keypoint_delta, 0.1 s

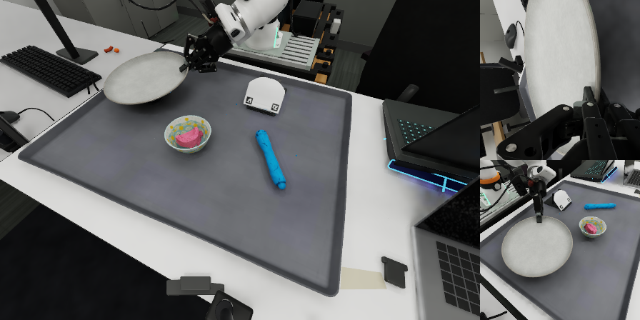R -167 334 563, -82 54 -20, 53 84 13, 8. Camera 421, 1 83 56, 100 -2 0

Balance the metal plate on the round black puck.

R497520498503504503494491501
